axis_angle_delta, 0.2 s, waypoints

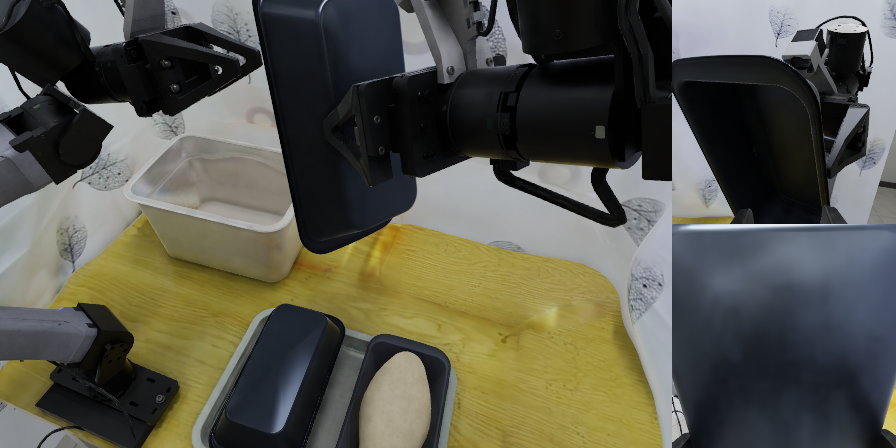R 143 -25 493, 43 80 -42, 84 -52 -13, 89. L 152 112 512, 4 -97 23, -99 0 17, 35. Camera -179 -108 692, 66 25 -70, 35 -94 0

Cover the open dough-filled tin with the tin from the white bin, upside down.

right position: -1.1 -2.9 -7.8; rotation: -0.44 0.68 -0.58 21.7; gripper: 7.9
left position: 5.1 1.7 -1.3; rotation: 0.14 0.57 0.81 14.0; gripper: 3.6
